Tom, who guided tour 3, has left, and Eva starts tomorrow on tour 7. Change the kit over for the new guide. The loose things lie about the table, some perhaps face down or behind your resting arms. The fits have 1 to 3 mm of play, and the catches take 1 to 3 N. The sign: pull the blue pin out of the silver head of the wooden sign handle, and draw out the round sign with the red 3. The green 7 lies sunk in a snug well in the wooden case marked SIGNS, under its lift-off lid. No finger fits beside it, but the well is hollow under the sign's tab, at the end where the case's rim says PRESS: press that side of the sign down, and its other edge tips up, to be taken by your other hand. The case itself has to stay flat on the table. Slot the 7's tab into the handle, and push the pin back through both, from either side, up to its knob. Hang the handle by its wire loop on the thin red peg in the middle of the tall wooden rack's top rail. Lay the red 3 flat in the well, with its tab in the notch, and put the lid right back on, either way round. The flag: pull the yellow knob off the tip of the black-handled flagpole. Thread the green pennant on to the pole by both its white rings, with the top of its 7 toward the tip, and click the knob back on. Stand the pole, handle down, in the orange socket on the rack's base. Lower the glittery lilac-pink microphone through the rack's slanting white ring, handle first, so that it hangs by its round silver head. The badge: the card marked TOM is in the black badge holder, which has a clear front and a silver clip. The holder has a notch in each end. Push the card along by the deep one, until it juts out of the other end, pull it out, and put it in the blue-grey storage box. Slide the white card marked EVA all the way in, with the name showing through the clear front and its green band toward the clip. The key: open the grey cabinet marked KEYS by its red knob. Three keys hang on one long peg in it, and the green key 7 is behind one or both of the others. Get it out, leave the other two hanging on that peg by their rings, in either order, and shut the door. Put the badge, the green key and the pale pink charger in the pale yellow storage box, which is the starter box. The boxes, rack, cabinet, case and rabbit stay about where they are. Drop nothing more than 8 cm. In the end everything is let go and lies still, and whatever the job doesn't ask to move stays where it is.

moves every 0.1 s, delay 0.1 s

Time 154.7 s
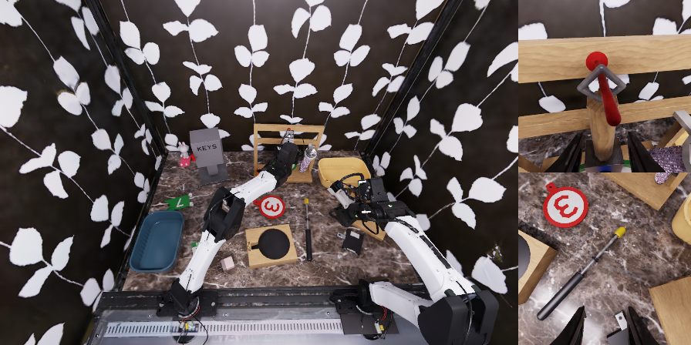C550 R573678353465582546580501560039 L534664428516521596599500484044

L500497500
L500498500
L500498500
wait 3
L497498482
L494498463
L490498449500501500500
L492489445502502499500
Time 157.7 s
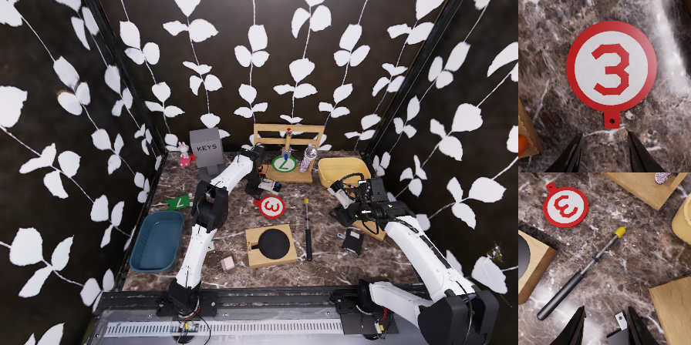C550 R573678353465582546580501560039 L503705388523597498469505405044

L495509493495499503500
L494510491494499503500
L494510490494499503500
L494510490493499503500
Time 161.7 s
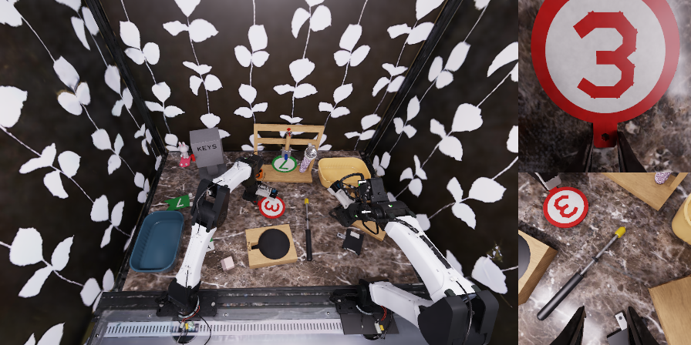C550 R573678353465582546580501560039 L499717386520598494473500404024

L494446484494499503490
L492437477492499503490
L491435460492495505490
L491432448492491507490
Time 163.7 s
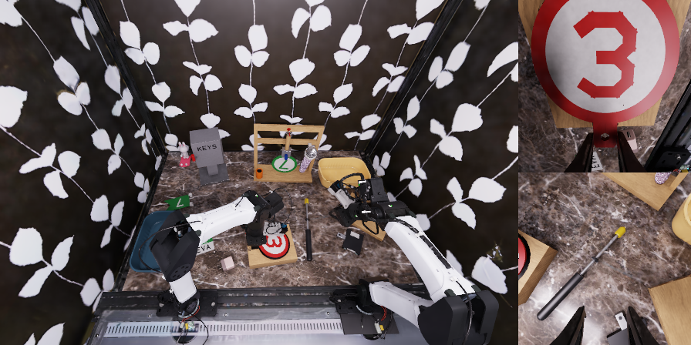C550 R573678353465582546580501560039 L498698330497600498515499401024

L498494498
L498494498
L498494498
L498494498
L498494498
L499495498
L499496499
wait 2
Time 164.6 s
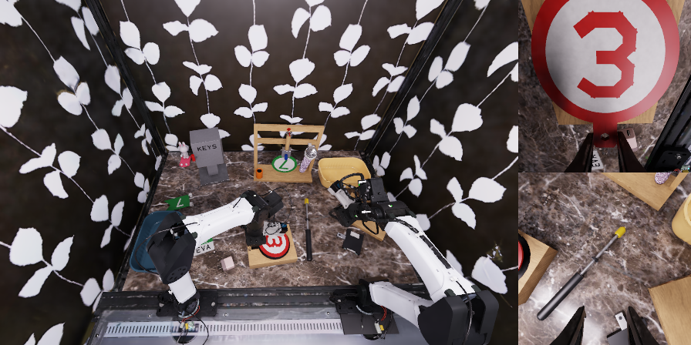C550 R573678353465582546580501560039 L498696330499600500514500401024

hold
hold
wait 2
L500504500501499499490
L499508500
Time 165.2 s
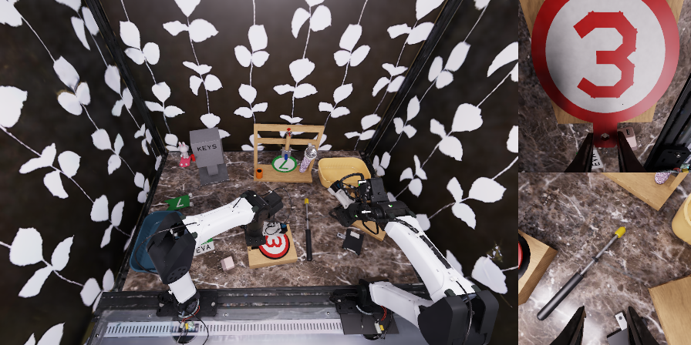C550 R573678353465582546580501560039 L498697330498600499514500401024

L500510501
L502509504502498498490
L508507506503498497490
L511505506503498496490
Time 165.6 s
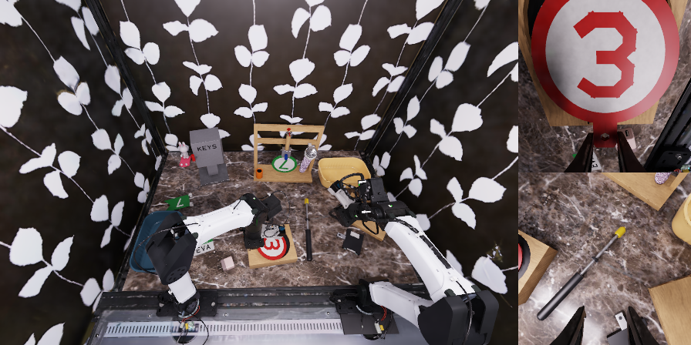C550 R573678353465582546580501560039 L497700329497600499514499401024

L513505506502498496490
L515505506502498496490
L513508506502498494490
L512511506502498491490
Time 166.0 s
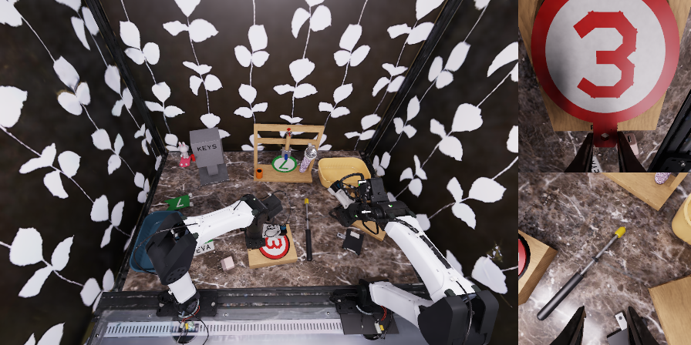C550 R573678353465582546580501560039 L499700330500600501514501401024

L509514505502498489490
L509511505502499487490
L509510504502499486490
L508510504502500486490
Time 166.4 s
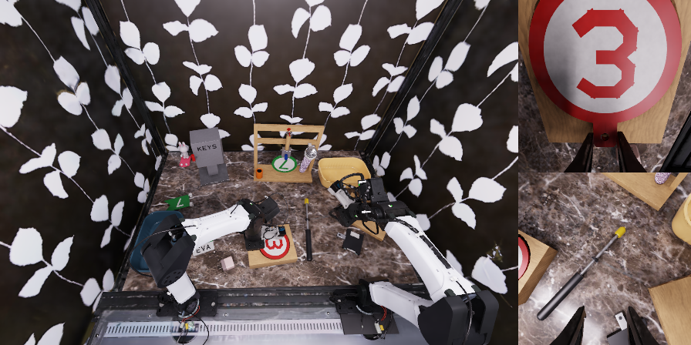C550 R573678353465582546580501560039 L499704330508600503515502401024

L506507503500500490490
L505504501499501494490
L506501501499501496490
L505501500499500497490
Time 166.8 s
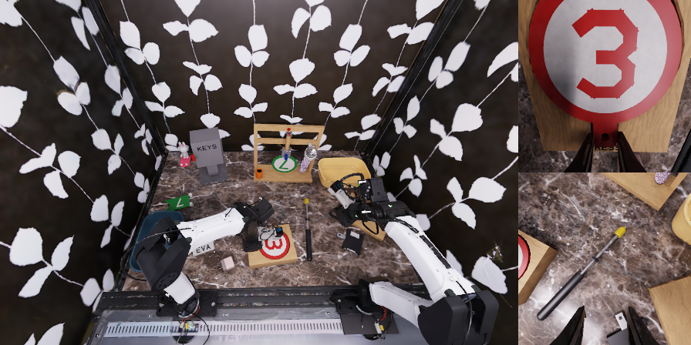C550 R573678353465582546580501560039 L498706330513599504515502401024

L505501500498500497490
L504501499498500497490
L505501500498500497490
L505501500499500497490
L504501500
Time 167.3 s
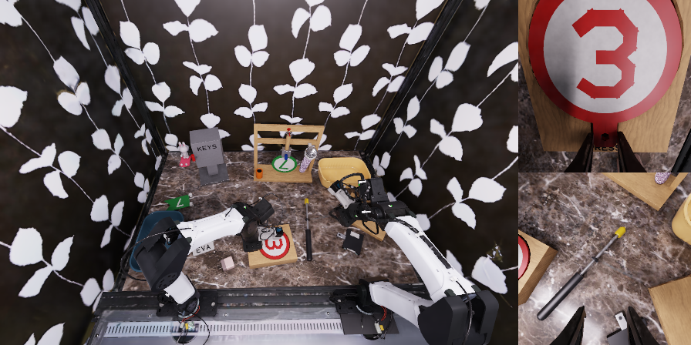C550 R573678353465582546580501560039 L499706330513599504515502401024

L503501500
L503501500
L503500500
L503500500
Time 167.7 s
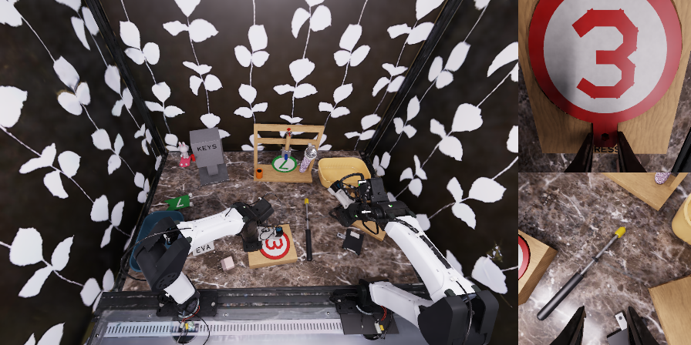C550 R573678353465582546580501560039 L499706330514599503516501401023

L502500500
L502500500
L502500500
L502500500
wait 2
L501500500500500500514
L501500500499500500513
L500500501500500500510
L497501501
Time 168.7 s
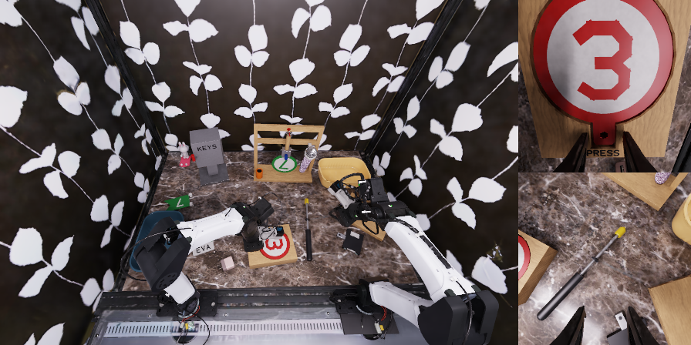C550 R573678353465582546580501560039 L500706330517598502515500401036

L496501501501500503500
L495501501501500503500
L495501502501499503500
L496501502
L497501501
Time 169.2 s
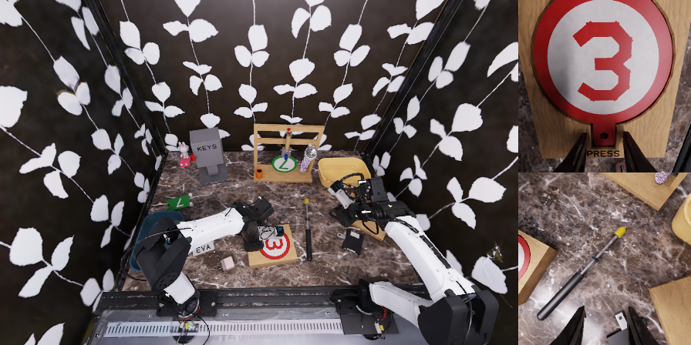C550 R573678353465582546580501560039 L500706330517599503515501401036

L498501501
hold
hold
hold
